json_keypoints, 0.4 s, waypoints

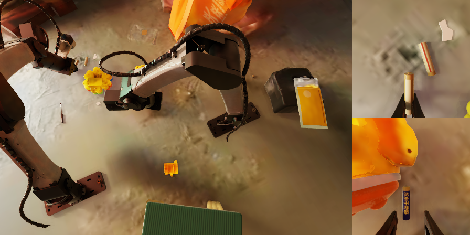R 207 -64 20, 37 -29 -88, -58 -81 3, 37. L 477 184 14, 27 -27 -92, -68 -74 2, 9. Camera -122 -20 701, 30 -13 -94, -42 -91 -1
{"right": {"points": [162.6, -29.1, 125.9, 223.1, -41.2, 19.1, 190.0, -87.6, 20.8]}, "left": {"points": [444.9, 216.1, 125.3, 467.4, 173.0, 14.7, 486.7, 194.1, 14.1]}}

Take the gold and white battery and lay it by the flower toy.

{"right": {"points": [166.5, -29.8, 121.8, 227.9, -38.9, 15.1, 194.8, -86.3, 15.8]}, "left": {"points": [444.2, 218.1, 122.9, 469.5, 181.9, 10.8, 482.9, 196.7, 10.9]}}
